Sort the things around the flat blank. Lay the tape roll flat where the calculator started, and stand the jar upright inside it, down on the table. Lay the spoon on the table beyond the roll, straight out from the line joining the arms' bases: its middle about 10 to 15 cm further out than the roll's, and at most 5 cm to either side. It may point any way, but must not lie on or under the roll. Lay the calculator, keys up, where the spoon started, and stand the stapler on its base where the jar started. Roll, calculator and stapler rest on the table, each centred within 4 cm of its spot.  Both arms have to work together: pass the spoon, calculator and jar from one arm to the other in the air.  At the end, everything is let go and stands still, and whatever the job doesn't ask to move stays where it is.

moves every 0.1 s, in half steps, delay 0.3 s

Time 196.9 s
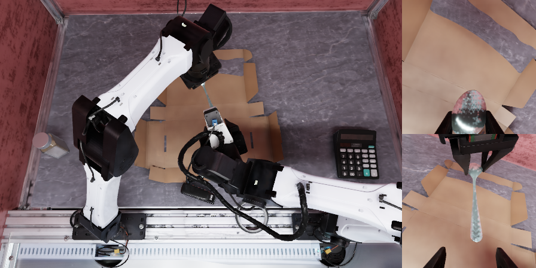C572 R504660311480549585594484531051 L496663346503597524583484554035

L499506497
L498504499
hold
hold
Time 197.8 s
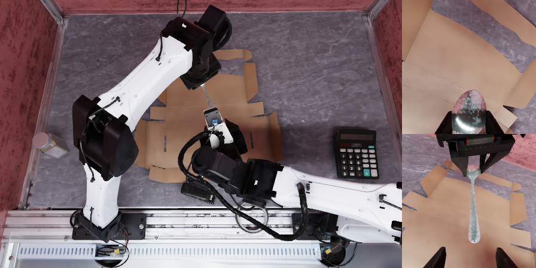C572 R505660312480548585594483531050 L496663346503597523583485554035

R490518520497494501500
R487518515497492501500
R489514509497492501500
R489512507499492504500
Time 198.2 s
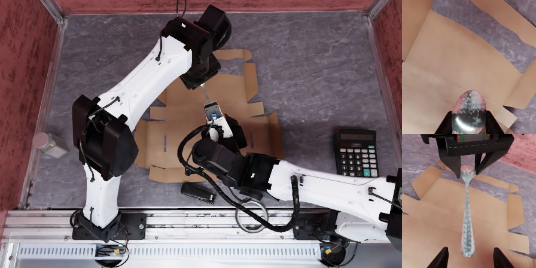C572 R505662316483548586594481529046 L496663346503597523583485554035

R489512507499494504500
R491514508497494503500
R493518508495494503500
R492516504497494503487
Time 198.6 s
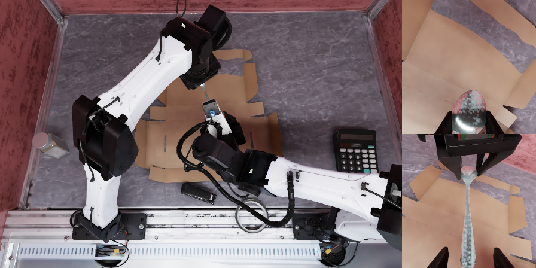C572 R505663319483547586593480530046 L496663346503597523583484554035

R491512501497494503487
R492510498497494503487
R492510498497494503493
R494510498497494503469
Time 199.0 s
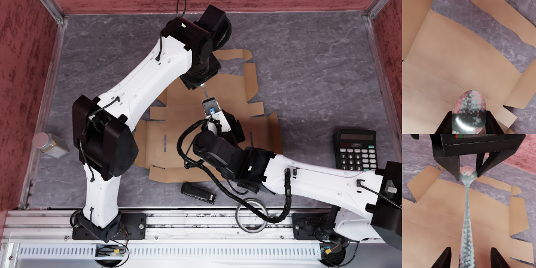C572 R504664320483548586593480530037 L496663346503597523583484554035

R495510496497496503472
R497510497497496501486
R499510496497496501486
R499510496497498501486
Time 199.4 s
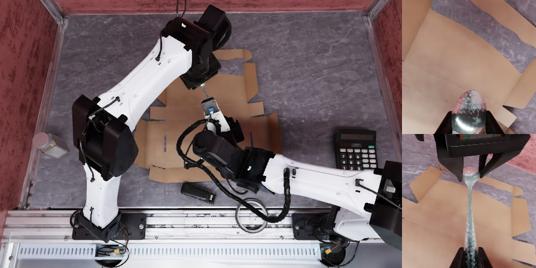C572 R504664320481548586593481531015 L496663346503597523583484554035

R499508496
R499508496 L504500499
R499508496 L504500499
R499508496
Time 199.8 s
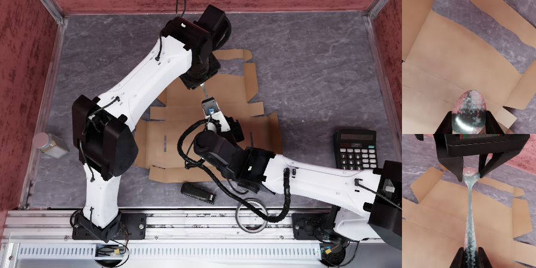C572 R504664321481547586593481531015 L496663346503597523582484554035

R499508496 L504500499
R501506496 L504500499
R501506498
R503506499
R503506499
R503506499
R503506499
R503504499
R503504499
R503504499
R503504499
R503504499
R503504499
R503504499
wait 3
L501498503503500499527
L501498503503500499527
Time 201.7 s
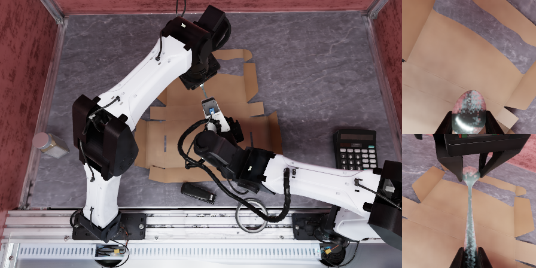C572 R503665320480548586593483532015 L495664346502597523583485554034

L478480495503500499524
R498482508505502504490 L448464486
R492466512510502509490 L427448478503500505500
R490466512509502511490 L431452479503498505500
R520470502509506511490 L450454466510504507500
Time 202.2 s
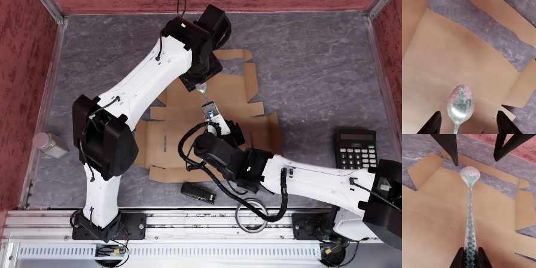C572 R505670319481553583592479534015 L496663346505597523583483553060

R550476495510510509490 L468466448514508510500
R579484487508512509490 L473468437517512514500
R568484492506512508490 L481466459519508512500
R570486505507524511490 L499466462528510511500
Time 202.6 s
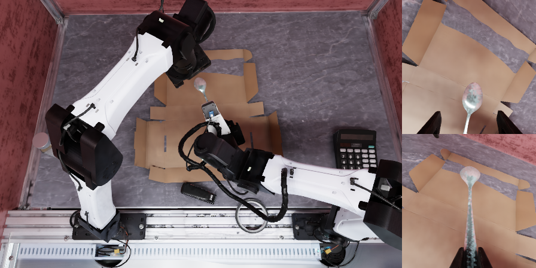C572 R505669318481552583592480534015 L489655344506596527583480552060

R576492513507536511490 L511476457534510513500
R576498513506536508490 L514488456529510513500
R584502513505542506490 L519482453537510509500
R588502515505548506490 L515478452544508505500
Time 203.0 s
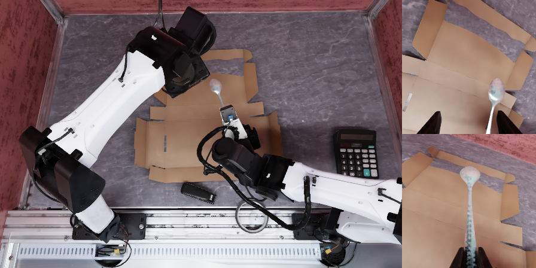C572 R516668317484550585594482528015 L489650335507593535587477544060

R576502513503540505490 L503484463538502506500
R582504513503544503490 L506478460542502500500
R588506513503548503490 L507476458546500493500
R576504511504540501490 L494488465537498497500
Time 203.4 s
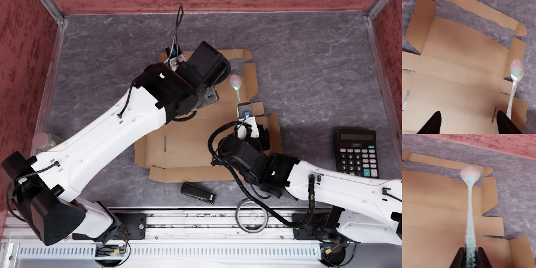C572 R526669319498549587598486510015 L494649324509588547592475530060

R580504512504544501490 L497484457540498492500
R584504513504546501490 L497482455546498485500
R570504511504540499490 L488492463539494489500
R576504513504544499490 L487488467534494485500
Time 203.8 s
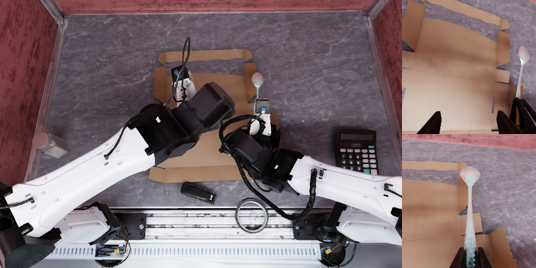C572 R536671322513549586599489491015 L498647314515579559594469517060

R582506513502548501490 L486486479533492481500
R598506516502554501490 L478502470533492481500
R607508514503558499490 L480504464534494479500
R605510512503558499490 L486502471534494477500
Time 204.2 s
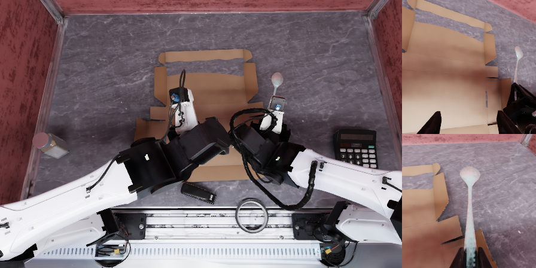C572 R546672324528550582596493472015 L498646305523568570592462507060

R604510509503558499490 L487502475535494475500
R604508509501556498490 L493504481535494475500
R603506507501556496490 L498504485535494475500
R603506507499556496490 L507502490535494475500
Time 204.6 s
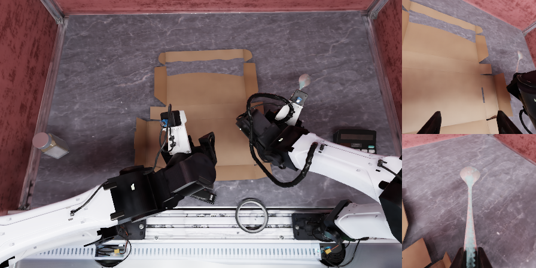C572 R561674328548552571584497445015 L497649297532556576589454497060

R601508504499556496490 L511500491537494476500
R602508502497554495490 L519500493537496476500
R601510500497554497490 L524502497536496478500
R590526499495548496490 L529500503536496480500
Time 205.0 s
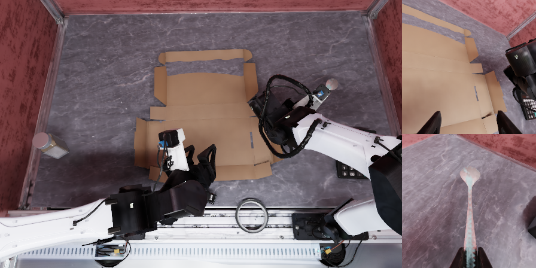C572 R576676331564554555564501423015 L498653291540543581584447487060

R577540495492542498490 L528494504534496479500
R560548489490534497490 L524486505530496478500
R538548487490522497490 L517480505525496479500
R521542488492512498490 L509478505520494481500
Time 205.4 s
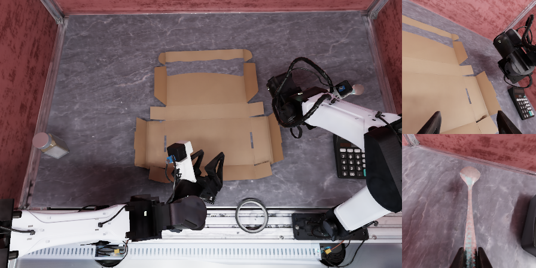C572 R590679335576554536540506408015 L504657289545529584580445475060

R512538489492506498490 L503482505517494484500
R509534490493504496490 L497490503514494490500
R510534486491504495490 L492496504511494493500
R514530483491504495490 L489500503508494494500
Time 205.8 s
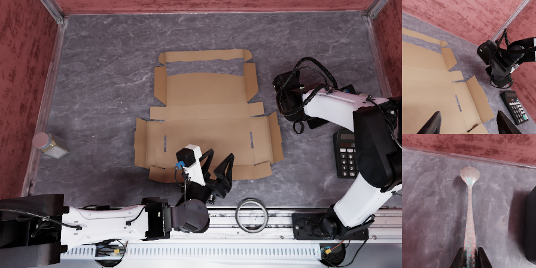C572 R596686335579555527529505405015 L510657290549517586576444468060

R514528483491504495490 L489504503508494496500
R514528481491504495490 L489508503508496496500
R515530479489504495490 L489510501507496498500
R513526477487504494490 L487508500505496497500
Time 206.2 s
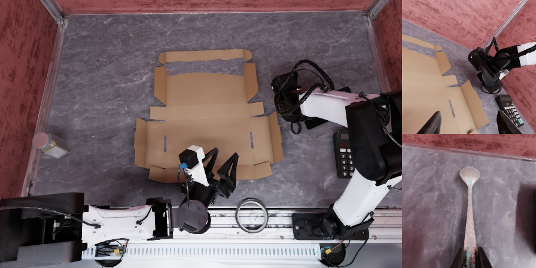C572 R596690336579555527528506404015 L512656290549511586574442465060

R513520477487502494490 L485504502503496497500
R513514477487502494490 L483504501
R513512477487502494490 L481508500
R513512477487502494490 L481512500
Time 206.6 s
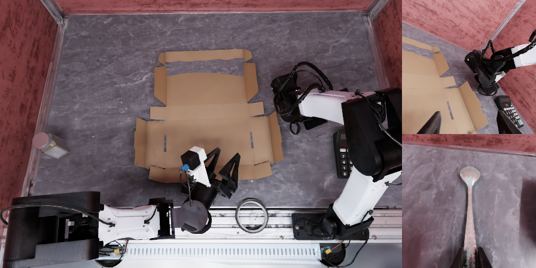C572 R596692336579555527527507404015 L514656290550508586573442463060

R513512477487502494490 L481512500501494503500
R512510476487502494490 L485510502501494503500
R508508480489502496490 L491506501
R507506483490502497490 L493502502
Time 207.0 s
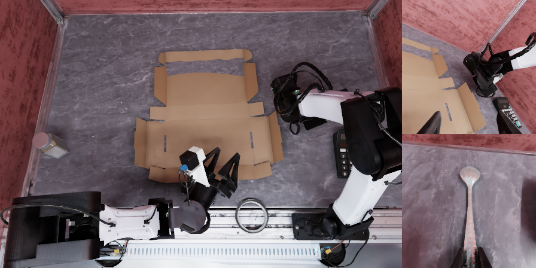C572 R596693336579555526527507404015 L513656290550507587572441463060

R504504489 L496502501
R502504494
hold
hold
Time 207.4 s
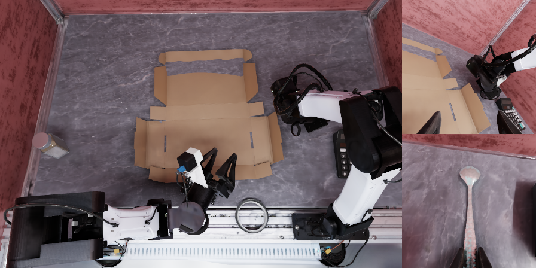C572 R598694334581554523527502404015 L511657290548507588573442464060

hold
R497502501501500503540
R497502501501500503540
R493456496499500504531
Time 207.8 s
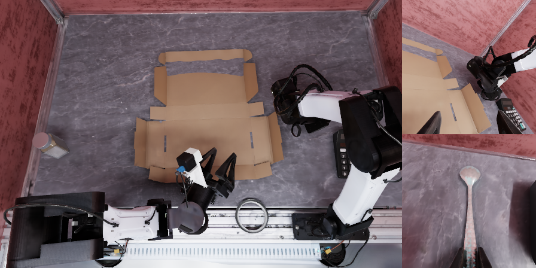C572 R598694333581554523526501404015 L511657290547507588573442465060

R487406494499502504500
R497384482492510512500
R507376479488516519500
R524414462478522525506
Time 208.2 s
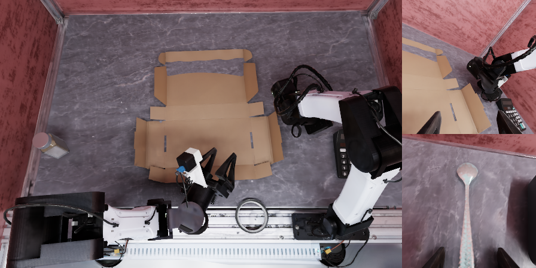C572 R598694332581556520526498403054 L511657290547507588573442465060

R537456447469524526506
R540480439464526529500
R534482446465524531500
R528478458470520530500
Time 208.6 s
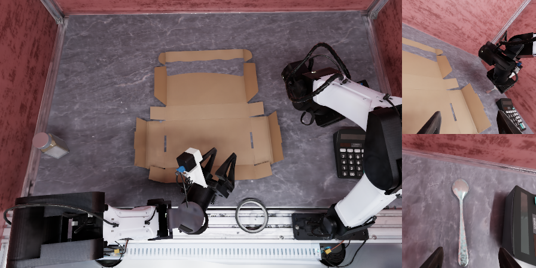C572 R600680330576564510517495402058 L511657290547507588573442465060

R521480465475514528500
R514486467476510524500
R505488478482504517500
R505486485485502514500
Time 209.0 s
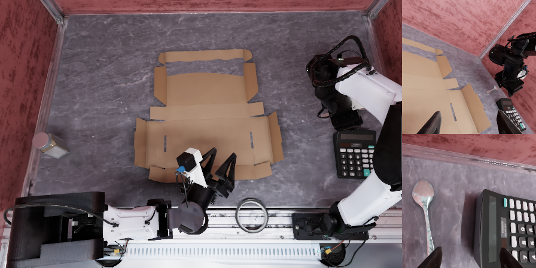C572 R607679321566574487502481402059 L511657290547507588573442465060

R505488489486502512500
R508490488486502512500
R510490488486502510500
R508488488488502511500
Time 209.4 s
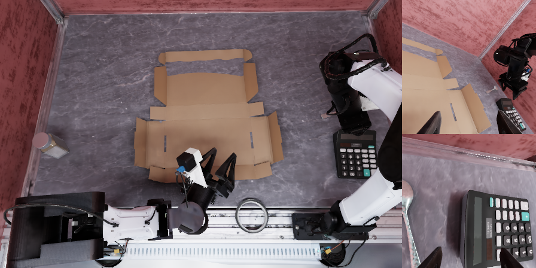C572 R609679317558578477498473404059 L511657290547507588573442465060

R510488488488502511500
R506488494491500508500
R503488497492498506500
R497488501495496503500
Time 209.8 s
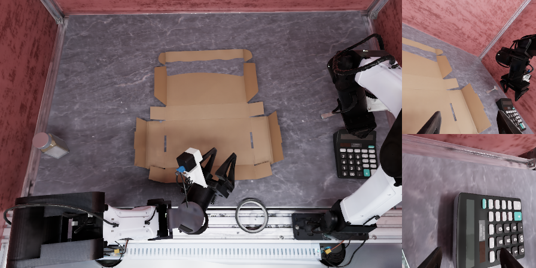C572 R611679315552580470496467406059 L511657290547507588573442465060

R499488504
R499488504
R499488504
R499490502
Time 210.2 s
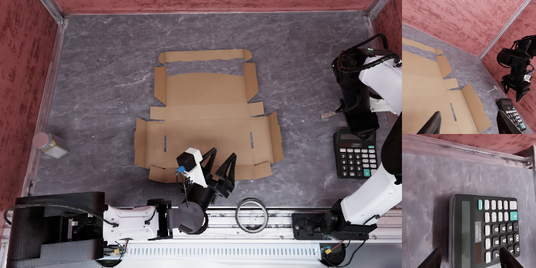C572 R612679314550580467495465407059 L511657290547507588573442465060

R500494500
R500496500
R499496502
R501496503
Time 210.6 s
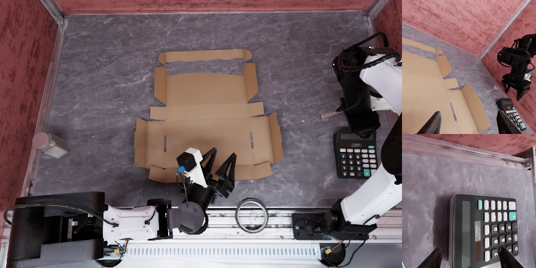C572 R612678314550580467496464407059 L511657290547507588574442465060

hold
hold
hold
R507528498
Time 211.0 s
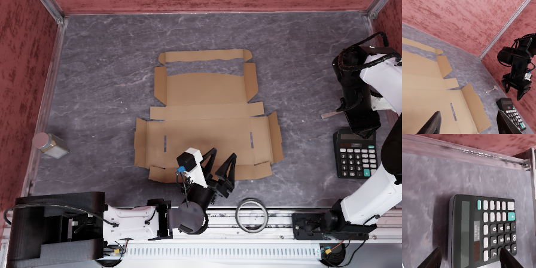C572 R612678314550580467497463407059 L511657290548507588574442465060

R514554494
R517570493
R518570497
R513562506
R508546500494498498487
R507534492480496498487
R506526481469496499492
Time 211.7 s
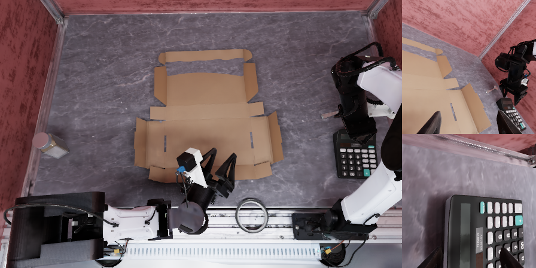C572 R613686312549580465497462408059 L511657290548507588574442465060

R505516478463496497500
R505504478471498497500
R505498478480498496500
R506494481489498496500
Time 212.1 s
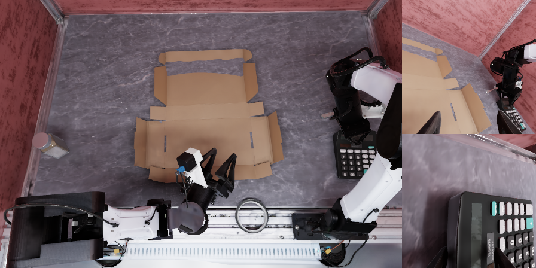C572 R613692311548577459498454411047 L511657290548507588574442465060

R505496483490498497500
R505498485490498497495
R505498485492498498495
R504498487492498498460
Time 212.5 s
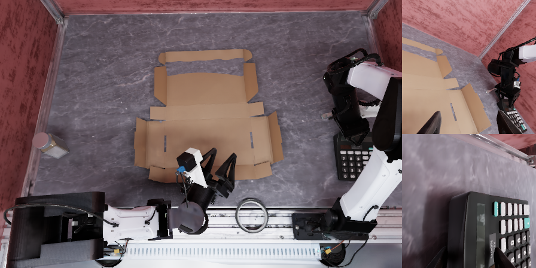C572 R613692310548574454498448414047 L511657290548507588574442465060

R504500489494500498460
R501502490496500499466
R499506496498500499469
R499508497500502500470
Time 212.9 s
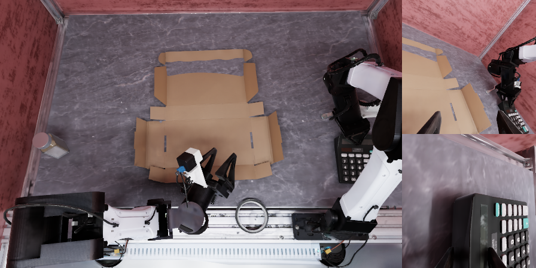C572 R614691310550573453499446416033 L511657290548507588574442465060

R496508499501502503471
R497508501
R496492501
R496478501
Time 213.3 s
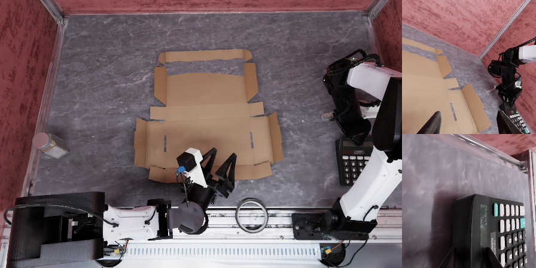C572 R615691309551571452499445417030 L511657290548507588574442465060

R496478501
R496478501
R497480503
R496482505
R496482505
R496482505
R496484505
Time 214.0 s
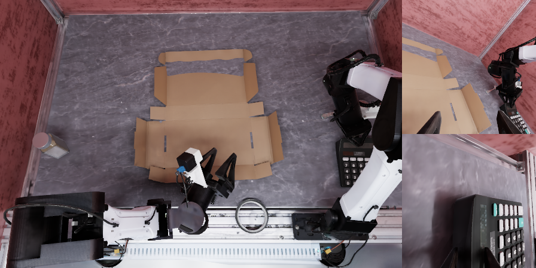C572 R615690308551571451499444418027 L511657290548507588574442465060

R498486508506502502493
R498490506504502501495
R500496506
hold
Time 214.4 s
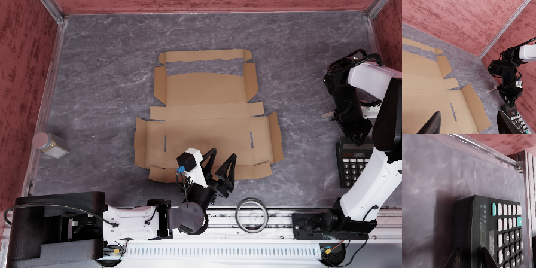C572 R614689308550571451499444417021 L511657290548507588574442465060

R500500500
hold
hold
hold
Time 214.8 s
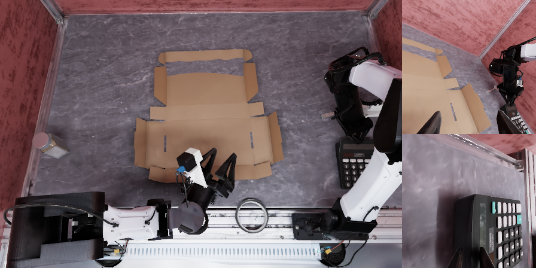C572 R614688308549572451499444417018 L511657290548507588574442465060

R500472506503490505521
R502444513503480511521
R503446511505468518512
R502464507506458523500
R503488499503452524500
R503508499502450526500
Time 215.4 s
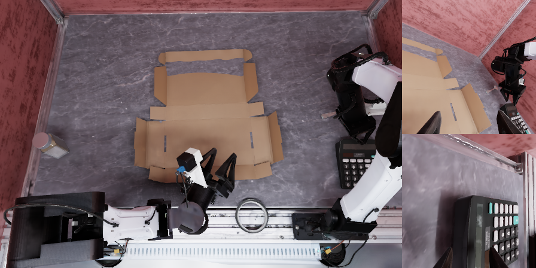C572 R614684309549574455504447416038 L511657290548507588574442465060

R505514510506450527462
R505514518511448526462
R504512520513448527484
R504510522515446528500
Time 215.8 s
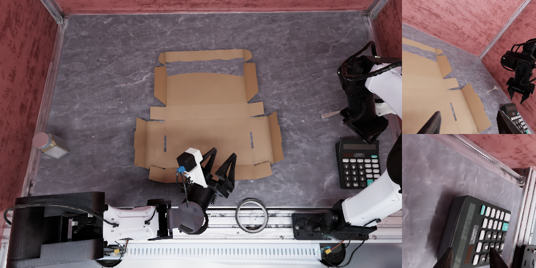C572 R613679307548581466527450418027 L511657290548507588574442465060

R503510524515446526500
R502512526515444526500
R500512527515444526500
R499510529515444526500
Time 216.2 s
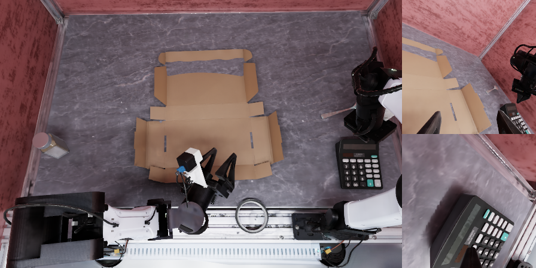C572 R614679306542588480550459424000 L511657290548507588574442465060

R499508529515444526500
R500506527517442526500
R499506529517442526500
R499506529518442524500
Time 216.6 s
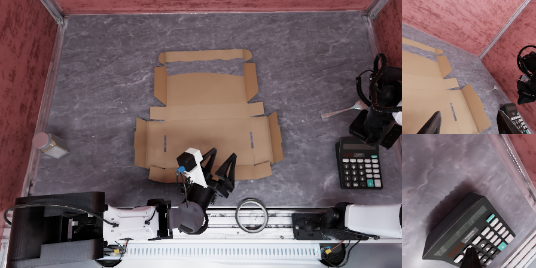C572 R614679305533594492571470437000 L511657290548507588574442465060

R497506530520440525500
R497506529520440525500
R498504527521440525500
R497502529521440525500
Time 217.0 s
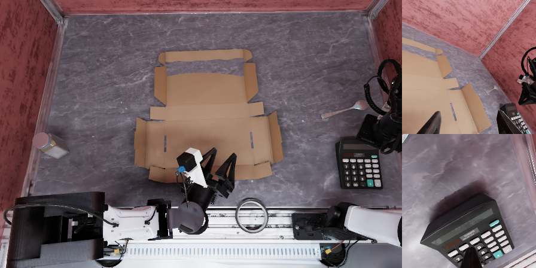C572 R614678304520598502587483453000 L511657290548507588574442465060

R496502528521440525500
R496500528522440524500
R496508528519452519500
R497516529515464511500
